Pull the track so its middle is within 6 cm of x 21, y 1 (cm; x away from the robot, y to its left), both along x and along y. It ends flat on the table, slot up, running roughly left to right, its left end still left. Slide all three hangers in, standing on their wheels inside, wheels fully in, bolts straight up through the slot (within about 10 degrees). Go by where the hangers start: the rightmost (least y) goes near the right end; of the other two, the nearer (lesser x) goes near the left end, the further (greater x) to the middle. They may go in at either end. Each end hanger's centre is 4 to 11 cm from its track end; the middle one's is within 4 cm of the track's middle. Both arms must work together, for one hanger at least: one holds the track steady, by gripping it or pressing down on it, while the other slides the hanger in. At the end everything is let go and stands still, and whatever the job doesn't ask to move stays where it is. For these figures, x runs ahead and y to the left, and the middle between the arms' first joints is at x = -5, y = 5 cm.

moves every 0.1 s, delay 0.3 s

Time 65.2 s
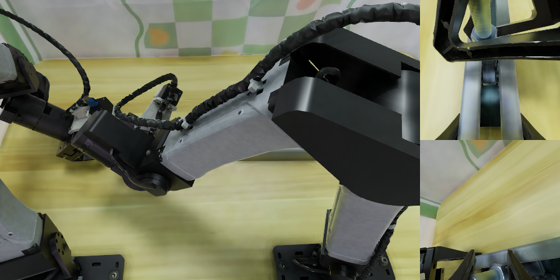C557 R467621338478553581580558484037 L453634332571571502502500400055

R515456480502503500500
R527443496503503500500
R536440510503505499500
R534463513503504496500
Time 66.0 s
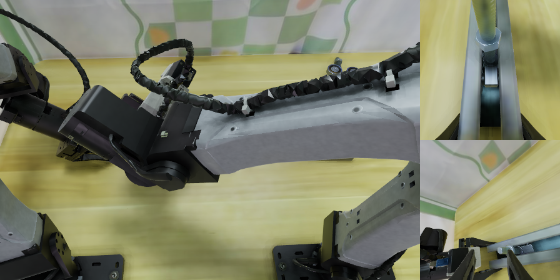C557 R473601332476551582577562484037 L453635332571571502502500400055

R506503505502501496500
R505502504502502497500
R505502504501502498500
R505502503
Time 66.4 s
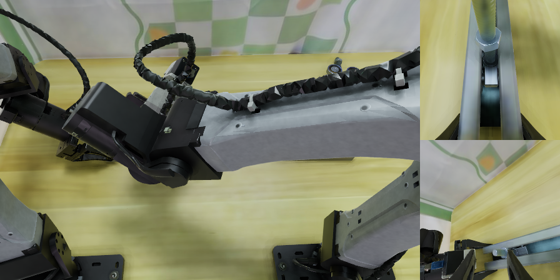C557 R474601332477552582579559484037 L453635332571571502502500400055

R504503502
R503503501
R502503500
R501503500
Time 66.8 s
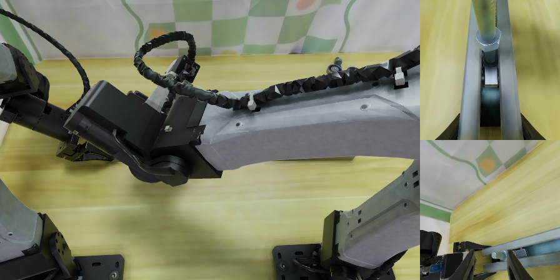C557 R475601333479552583580558484037 L453635332571571502502500400055

R501503499
R501503499
hold
hold
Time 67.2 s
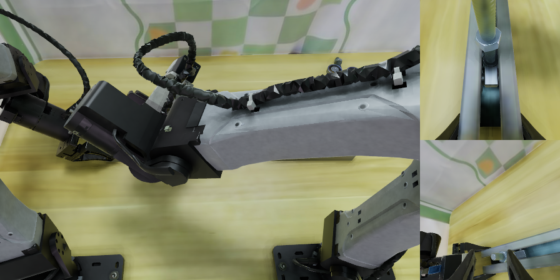C557 R475601333479552583580558484037 L453635332571571502502500400055

hold
hold
R513502506497499499507
R526505512494498497507
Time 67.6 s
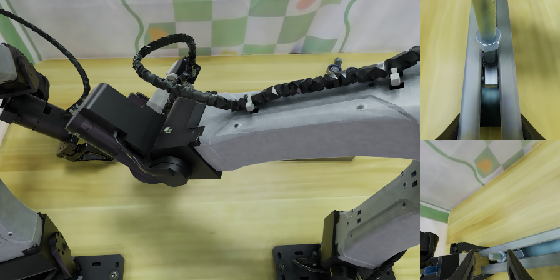C557 R476602333480552583580557484037 L453635332571571502502500400055

R537505516491496496500
R525498510492495499500
R521497507491492500507
R522502507490491499507
R531506510488490497500
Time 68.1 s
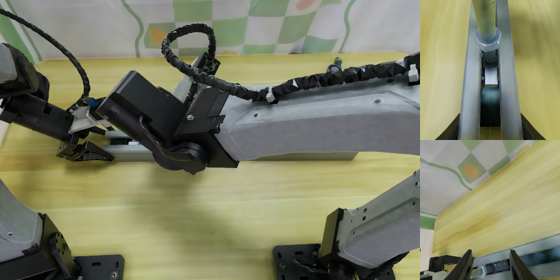C557 R488605339486558581582552477043 L453635332571571502502500400055

R522502507491491498500
R519501505491490499506
R520503505490489499506
R528505509489490498500
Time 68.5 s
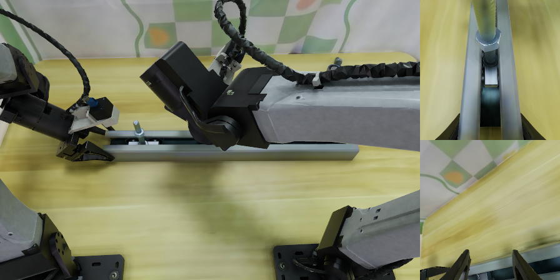C557 R498606344488564575584547474049 L453635332571571502502500400055

R520502506491490499500
R517502504491488499507
R519502505490488500507
R526500510490489500500
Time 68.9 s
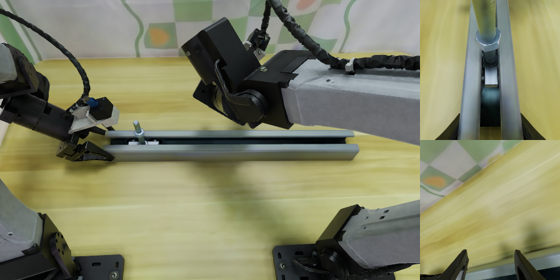C557 R509609348489572569587541471054 L453634332571571502502500400055

R517496508493490501500
R513493510494488501506
R514493513494488501506
R522495518492489501500
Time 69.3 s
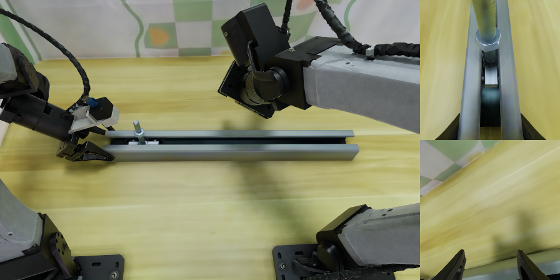C557 R521613352492580559589533468060 L453634332571571502502500400055

R515496514494490501500
R514497513494489501506
R516496514493488501506
R524497519492489500500
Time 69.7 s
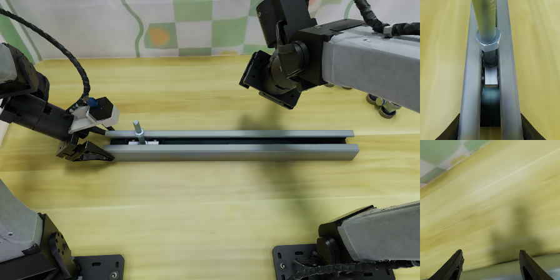C557 R533614357493586550591527468065 L453634332571571502502500400055

R517495515495490501500
R516496513495489501507
R518497514494489501507
R525497520493490500500
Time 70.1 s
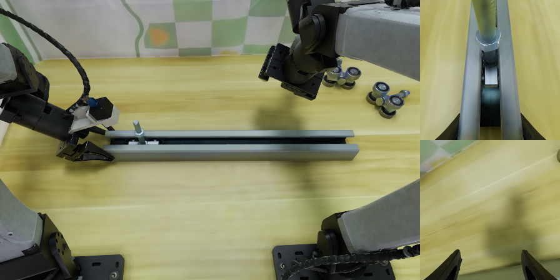C557 R542616361494590543593521469069 L453634332571571502502500400055

R519497516495492500500
R518498514494491500506
R521498515493491500506
R527498520493491500500
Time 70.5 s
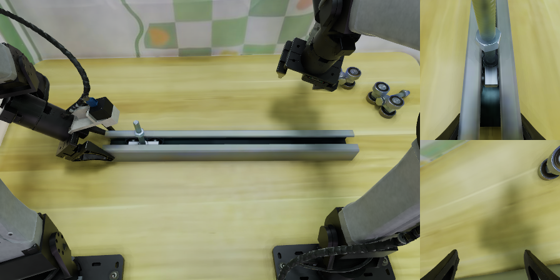C557 R552618365496594534594515471075 L453634332571571502502500400055

R522498515495493501500
R521499512494492501507
R522499514493492501507
R527500518492492500500
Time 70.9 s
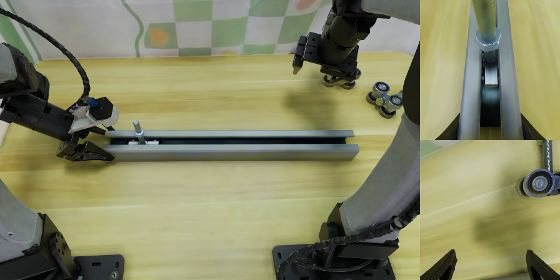C557 R562619370499596526596509473080 L453634332571571502502500400055

R523500514494494500500
R518500509494494500506
R514499506494494500506
R514498509495495500500
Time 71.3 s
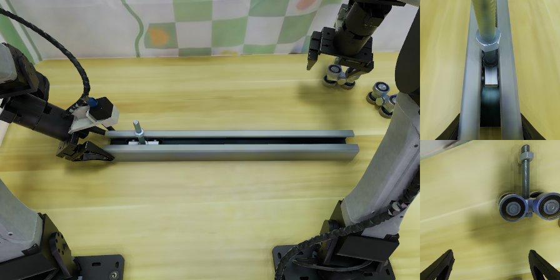C557 R574621377500598518597504477086 L453634332571571502502500400055

R513499508496496501500
R511499505496497501500
R507498504497497501500
R505497504498497501500
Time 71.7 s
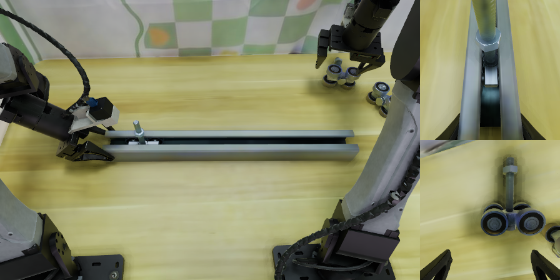C557 R578622379502599513598501480091 L453634332571571502502500400055

R504497505498497502500
R505497505498497502500
R505498506498498502500
R503498503
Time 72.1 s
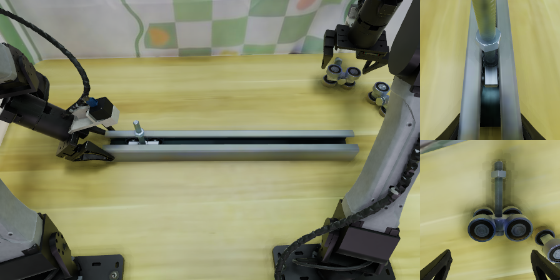C557 R582623380503600509598499482091 L453634332571571502502500400055

R500498502
R498497501
R497497503
R497497503
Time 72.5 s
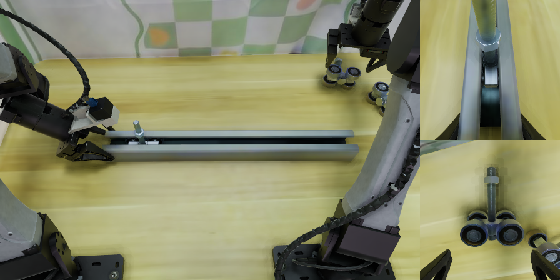C557 R585623381504600507598498482091 L453634332571571502502500400055

R497497504
R496497503
R497498502
R497500501
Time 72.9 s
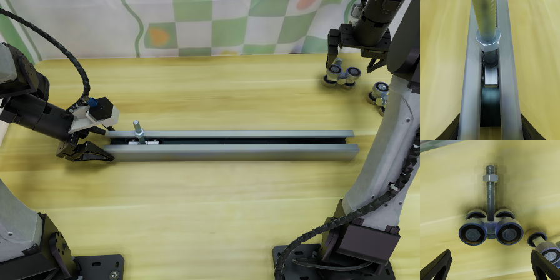C557 R585623381504600507599498483091 L453634332571571502502500400055

R497500501
R498500501
hold
hold
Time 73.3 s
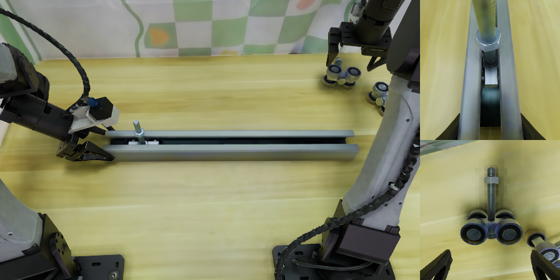C557 R585622381503600507599498483091 L453634332571571502502500400055

hold
hold
R503506505
R505512509
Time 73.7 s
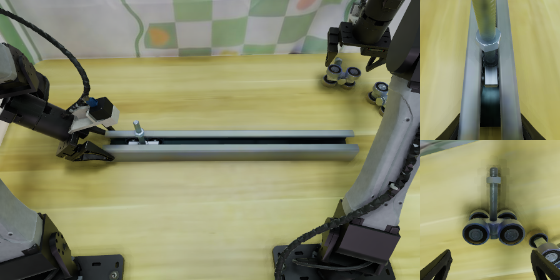C557 R584623381502600507599500483091 L453634332571571502502500400055

R505518509
R503519506
R502516505
R501511503
R500512501
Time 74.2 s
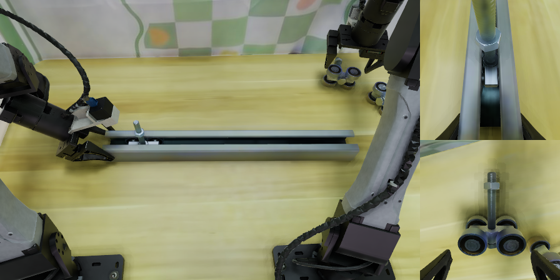C557 R585626383501600506599500483091 L453634332571571502502500400055

R499514499
R499516498
R499517498
R499517499
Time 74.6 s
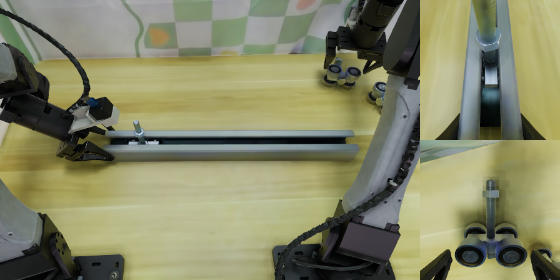C557 R586628385502600508599499483091 L453634332571571502502500400055

R500515499
R499511498
R499509498
R499507497
